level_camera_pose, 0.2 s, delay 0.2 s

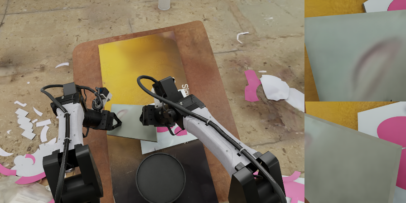R -8 712 403, -43 84 33, 90 40 18, 59. L -147 758 414, 54 79 28, 83 -46 -30, 56. Camera 1038, 0 83 56, 100 0 0
R498678351457584533590540518059 L463689353554579528583454470056

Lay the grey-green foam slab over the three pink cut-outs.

R514678353445581522583548530059 L499679355567570523574440469055
